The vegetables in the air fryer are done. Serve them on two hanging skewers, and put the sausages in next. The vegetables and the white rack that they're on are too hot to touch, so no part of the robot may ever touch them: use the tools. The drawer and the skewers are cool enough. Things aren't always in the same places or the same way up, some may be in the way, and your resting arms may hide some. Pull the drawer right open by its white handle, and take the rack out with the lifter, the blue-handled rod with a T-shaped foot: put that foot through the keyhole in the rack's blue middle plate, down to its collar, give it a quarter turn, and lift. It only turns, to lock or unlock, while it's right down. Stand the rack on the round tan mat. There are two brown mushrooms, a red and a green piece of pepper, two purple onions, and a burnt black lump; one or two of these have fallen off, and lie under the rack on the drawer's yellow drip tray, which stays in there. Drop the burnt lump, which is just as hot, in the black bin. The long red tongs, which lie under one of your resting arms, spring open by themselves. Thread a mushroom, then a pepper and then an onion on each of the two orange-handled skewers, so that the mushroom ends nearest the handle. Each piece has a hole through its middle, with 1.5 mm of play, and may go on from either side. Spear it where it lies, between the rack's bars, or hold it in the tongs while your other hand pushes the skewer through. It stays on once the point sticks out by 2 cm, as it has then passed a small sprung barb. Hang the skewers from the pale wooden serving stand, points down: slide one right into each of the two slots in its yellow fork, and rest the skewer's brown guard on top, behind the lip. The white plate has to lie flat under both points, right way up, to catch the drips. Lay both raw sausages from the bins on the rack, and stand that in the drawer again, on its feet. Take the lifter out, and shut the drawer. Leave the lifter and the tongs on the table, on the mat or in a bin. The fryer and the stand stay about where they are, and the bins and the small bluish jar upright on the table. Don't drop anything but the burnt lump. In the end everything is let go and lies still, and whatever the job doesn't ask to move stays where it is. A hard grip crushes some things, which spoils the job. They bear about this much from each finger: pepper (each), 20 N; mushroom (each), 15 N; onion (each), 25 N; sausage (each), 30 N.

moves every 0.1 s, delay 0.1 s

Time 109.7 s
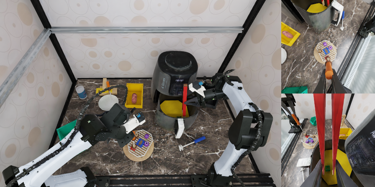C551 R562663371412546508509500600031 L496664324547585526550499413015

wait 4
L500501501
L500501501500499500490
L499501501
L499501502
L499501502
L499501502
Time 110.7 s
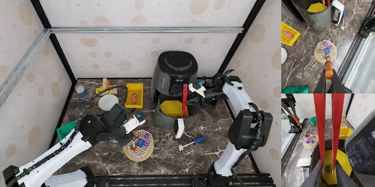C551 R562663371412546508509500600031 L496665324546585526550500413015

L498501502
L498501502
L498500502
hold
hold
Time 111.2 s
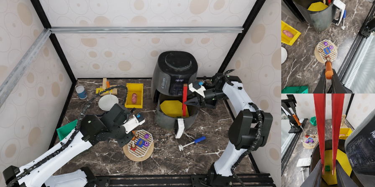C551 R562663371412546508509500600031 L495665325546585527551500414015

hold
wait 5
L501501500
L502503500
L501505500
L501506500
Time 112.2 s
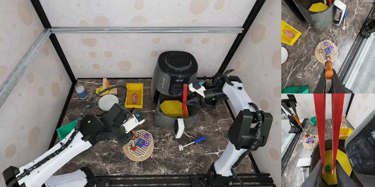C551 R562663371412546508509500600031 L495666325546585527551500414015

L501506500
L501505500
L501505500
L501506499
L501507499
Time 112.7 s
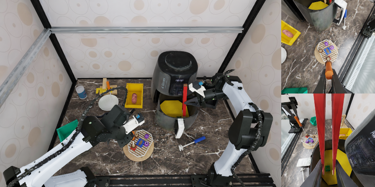C551 R562663371412546508509500600031 L495668325546584527551500414015

L501507499
L501507499
L501507499
L501507499
L501507499
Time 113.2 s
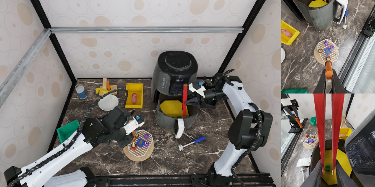C551 R562663371412546508509500600031 L495670325546584528551500414015

L502510500
L503515501500500500490
L502520501
L502520500
L502509500500500500490
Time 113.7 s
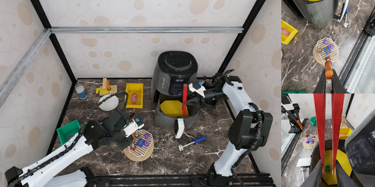C551 R562663371412546508509500600031 L495676325545585527551500414015

L501503500
L500500499499500501490
L499501498
L498496496498500502490
L496490495497500503490
L495480494497500503490
L494473493496500504490
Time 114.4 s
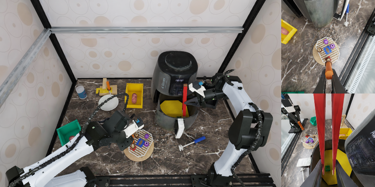C551 R562663371412546508509500600031 L495674325545585527551500414015

L495464493496500504490
L495458494496499504490
L511456500498500502490
L525458505499502500490
L533474506499503500490
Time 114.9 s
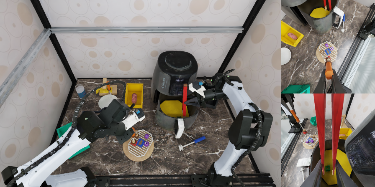C551 R562663371412546508509500600031 L498655327547583529550502414015

L534487505499503500490
L520506498497502501490
L511515495497501501490
L505512495
L503509495
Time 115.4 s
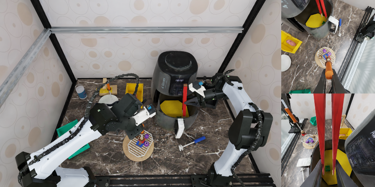C551 R562663371412546508509500600031 L506657327547585525546500411015

L504500497
L504497498
L503498497
L502498497
L502498497
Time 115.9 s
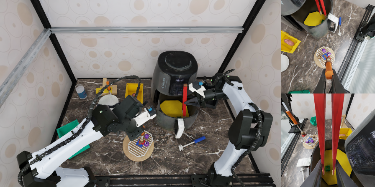C551 R562663371412546508509500600031 L507657327547585525546500411015

L501499499
hold
hold
hold
L506501504
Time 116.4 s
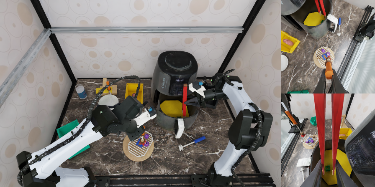C551 R562663371412546508509500600031 L507657327548584525547499412015

L511503507502500499490
L516505509
L518508510
L516512510
L513513509
L509513506
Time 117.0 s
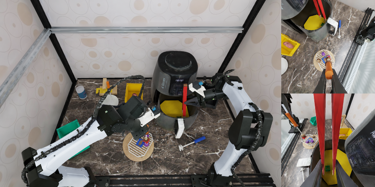C551 R562663371412546508509500600031 L512658329549583526547500412015

L506514504499501501490
L503516502
L502516501498501502490
L501513501
L501508501
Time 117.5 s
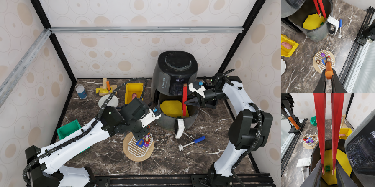C551 R562663371412546508509500600031 L512662329548584526547500412015

L502506502
L501506502
L501506501
L501506501
L500506501
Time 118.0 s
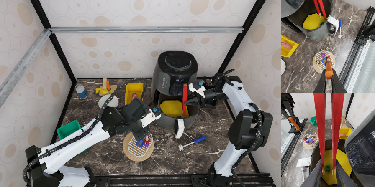C551 R562663371412546508509500600031 L513662330549583526547500412015

L500505501
L500503501
hold
hold
hold
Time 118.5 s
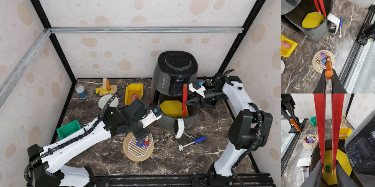C551 R562663371412546508509500600031 L513664330548584525547500412015

hold
hold
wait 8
R494504503501501498500 L501501500
R487507506501502496500 L501502501
R481510504501501495500 L501504501
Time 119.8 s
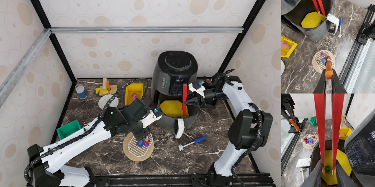C551 R560663371412547508509499600031 L513664330548584525546500411015

R480513502501500494500 L501506501
R488519503501500495500 L501508500
R495525503501501497500 L500510500
R500525503 L500509500
R501522502500501498500 L500509500
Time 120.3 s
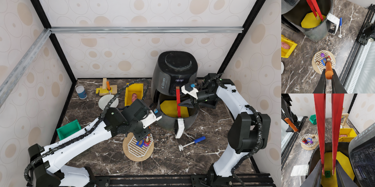C551 R554668370413549507507499600031 L513665330548584525546500411015

R501516503 L500509500
R501515502 L499509499
R501514501499501498500 L499507500
R501511500 L500504501
R501508501 L500502501
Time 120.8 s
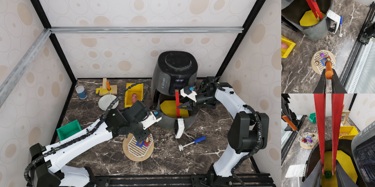C551 R555672370413549507507499600031 L513668330547585524546500411015

R501507501 L500502501
R501507501499500498494 L501502501
R501507500499500498494 L501502501
R501507500499500498487 L502503502
R501506500499500499487 L502505502
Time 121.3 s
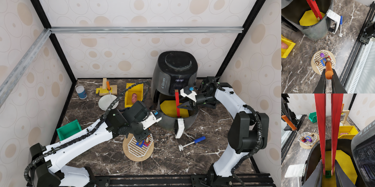C551 R555672370414550507508499600025 L513668330548585524546500411015

R500505500499500499487 L502507502
R500505500499500499494 L501509502
R500505500499500499494 L500510501501499500490
R500505499499500499494 L500508502
R500495498501500501504 L499512502
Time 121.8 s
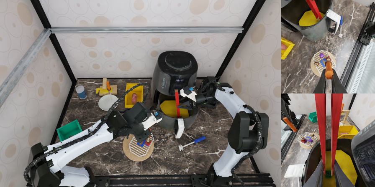C551 R555672370414550507508499600024 L514670330549583525546500411015

R501486497503501502500 L499517502501499501490
R505475499504506507500 L497522501
R509464502505510511500 L496528499498499504490
R514454504504515517500 L493528498496499506490
R518448508505518521500 L491527496495499508490
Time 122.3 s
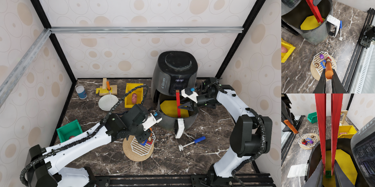C551 R557669369413547515516498599024 L516673331553581527546500411015

R517450502502517521500 L490517495496499507490
R515452499500514520500 L490510495497499506490
R508443495499508515500 L489503494496499506490
R503436493498503511500 L487498493496499507490
R500426494500500507500 L486490492495499508490
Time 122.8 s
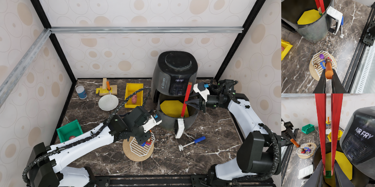C551 R563656369412535531535506593024 L515676331550583526546500411015

R499418495502498506500 L486481492495499507490
R499428495503498505500 L488470493496499506490
R499442497502498505500 L488464492496499506490
R500467498500498505500 L493459496498499504490
R500481500500498505500 L497457500500499501490
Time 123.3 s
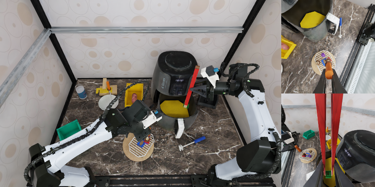C551 R563632369412533534535499593024 L514662330549583525546500411015

R500488499501498505500 L496473499
R500487500502498505500 L493489498498499503490
R500486500502498505500 L492501496497499505490
R500486500502498505500 L493502496497499505490
R500486500503498505500 L495500497498499503490
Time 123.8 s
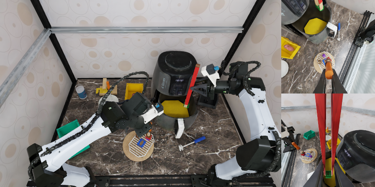C551 R563633369412533533535501593024 L514656331549583525546500411015

R500486499503498505500 L495497499
R500487499503498504500 L496496500
R500489500503499502500 L497498500
R499493500 L498500500
hold
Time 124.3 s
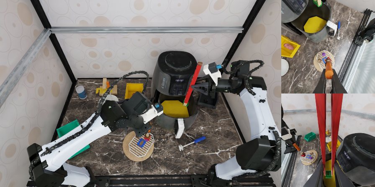C551 R563629369410529533534500594024 L514655330548584524546500411015

hold
hold
hold
R501501501499501500500 L491501509500494500490
R501501502 L481503518500489500490
R492500499494502501500 L462505533501480499490
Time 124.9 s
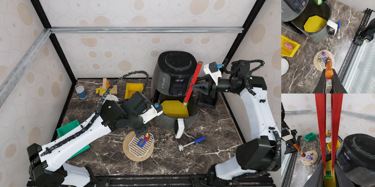C551 R563629369410528533534501594024 L512655332547584526549499413015

R482500496489502501500 L448508542501474499490
R464499489483502502500 L437509548502469499490
R450498482479501502500 L436505551503468498490
R442498477480503502500 L437506553503467498490
R440497477482505501500 L436507554503467498490
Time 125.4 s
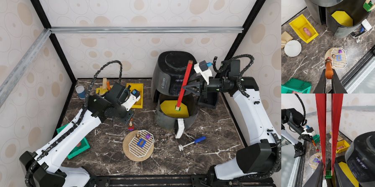C551 R547628364407530522529521593024 L487659352532585542580499440015

R444506479488510498500 L436508554503467499490
R448511484495513495500 L436512555502466499490
R456520486503518491500 L436514555502466500490
R461523489510522489500 L435510556503466499490
R466529487516525487500 L438504555505468499490
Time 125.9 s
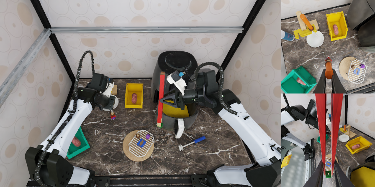C551 R522636348411541519533529590024 L459666372509587549598500483015

R469530487521526487500 L441499554506470500490
R471529486522523488500 L457498548506479500490
R471525486522520491500 L471499542505486500490
R479521494517515496500 L484500536504493500490
R486519500513511501500 L491500532504497500490
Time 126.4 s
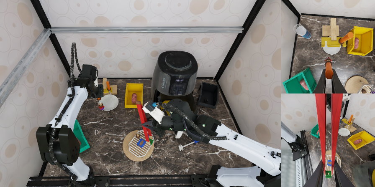C551 R506655329422554533542506591024 L443668389496586551600500509015

R496521510509510502500 L495498522503498501490
R500525511506507501500 L496497513503498501490
R499512509506505502500 L497495507503499501490
R498500509506505504500 L497495505503499501490
R497490510507505505500 L497495505503499500490
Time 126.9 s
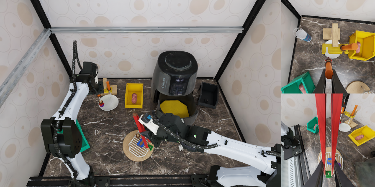C551 R506666329426556537546503589024 L442670393495586551599500510015

R497490510506504505500 L497495505503499500490
R498492509506504504500 L497495505503499500490
R499493508505504503500 L498496504
R499494507505504502500 L498497503
R499494505504503502500 L499498501
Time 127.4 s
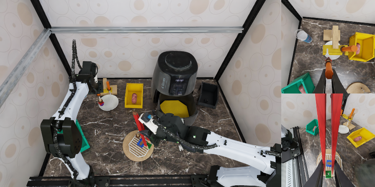C551 R505665331425553541548501588024 L442669395495585553599499511015

R500496503502501501500
R500498501
R501499500
hold
R497502502501500502500 L498498507502501501490
R492505504502500503500 L497497513505502501490
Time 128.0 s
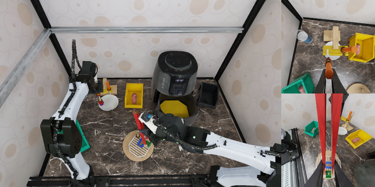C551 R505664331425551542549500587024 L442668395495584553599499511015

R492511504502500503500 L495498517505502501490
R493515504 L496503517503502501490
R495515503500500500500 L498506517
R496512502 L500506516499503501490
R497510501 L500505515499503501490
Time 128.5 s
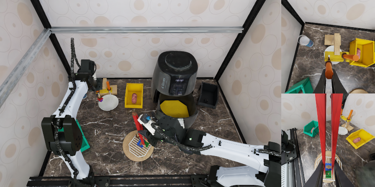C551 R503669332425549543550500587024 L440667401494582557599499512015

R499513501 L500505514498503501490
R499511500499500499500 L500506513498503501490
R499508500 L500506513498503501490
R499504500 L500508507497503500490
R499503501 L501506505498503500490
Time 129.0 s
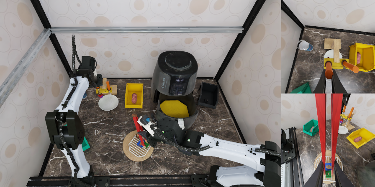C551 R503671332425550543550500587024 L439667407494581558599499512015

R499503500500500499514 L501507505
R499504500500500499507 L501509505501503501490
R499504500 L501513504500502501490
R499504500 L501517503
R503495498500500501500 L501516503
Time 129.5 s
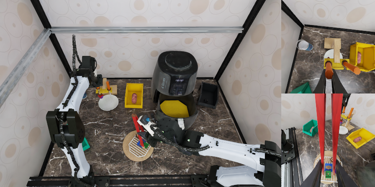C551 R503672333425550543550500587032 L439669407494582557599499512015

R506486496502500503500 L501514502499502500490
R509478494502500504500 L501509501
R513472492503500505500 L501508501
R511472493501499502494 L501508501500502500526
R508477495499499497494 L501508501500502500526
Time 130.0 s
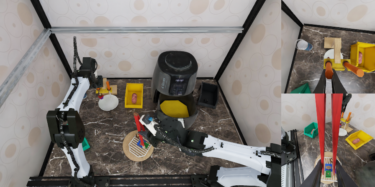C551 R505665331423545545550500587030 L439670407494582557599499512019

R502475499497500495487 L501509501499502501521
R497468503498500496487 L502510497497503501500
R501464508501503501487 L502510495496502500500
R507465511504505506490 L502510494496502500500
R524470513508508512492 L503501487495501500500
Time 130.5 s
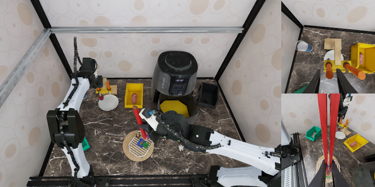C551 R504655333423545546551499586012 L439671408494581558599500511040

R538466516512511518493 L503491481495501500500
R539477513511510518500 L503479473496500499500
R528486510509508515500 L504467468
R512501506506504510514 L506458459
R505513504504502506510 L507455452502498499500
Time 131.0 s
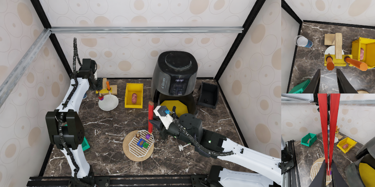C551 R516653336423529557560499580014 L439668401494584554599501510040

R503518503502501503517 L517465461500497499500
R503518503502501503508 L527480473497496499500
R502508503502501503505 L541495496495498499500
R502503502501501502500 L546499512495498500500
R501495503 L534504523497498500500
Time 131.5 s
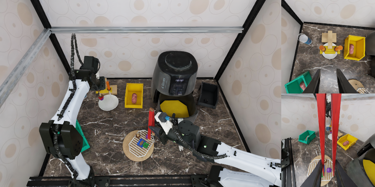C551 R517663336424530557560499580031 L451658396496583556600499508040

R501494503 L520510524498498500500
R501495502 L504515519497497501500
R501495502 L498513518498497501500
R501496502 L497505513500497501500
R501496502 L496499507501497500500
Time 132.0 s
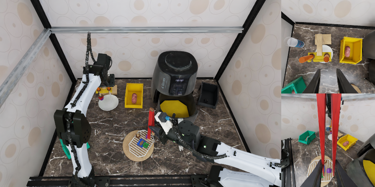C551 R517662336424529558560499580031 L457666404497586552600500507040

R501496502 L496493504502497500500
R501496502 L497491503502497500500
R501497502 L498492502502497500500
R501497501 L498492502502497500500
R500497500 L498495501
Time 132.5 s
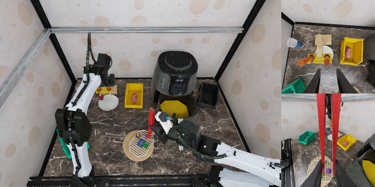C551 R517662337424528558561499579031 L457665405496585553600500508040

R500498500 L498497500
R500497500
R500498500
R500498499 L500502498
R500498499 L500502498
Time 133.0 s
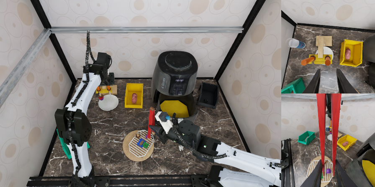C551 R517662337424528558561499579031 L456664405495584554600500510040

R500498500 L500502498
R500498500 L500502499
R500498500
R500498499
R500498499
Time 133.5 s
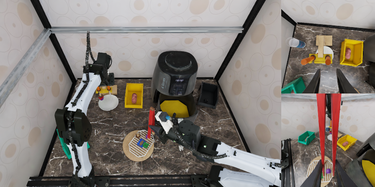C551 R517662337424528558561499579031 L456664405495585553600500510040

hold
hold
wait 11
R494496504503497503500 L500505506501501500494
R487493507505494506500 L500511512502502500494
R487501508505494506500 L499515514502502500494
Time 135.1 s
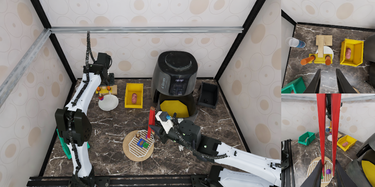C551 R516660338423525559561500580031 L456665406495585553600500510035

R490512507504495503500 L499519515
R495519502502496501500 L499521512
R498524500501497499500 L500521510500502500500
R499523499500497498500 L500515507
R499521498500498498500 L501510504499502500500
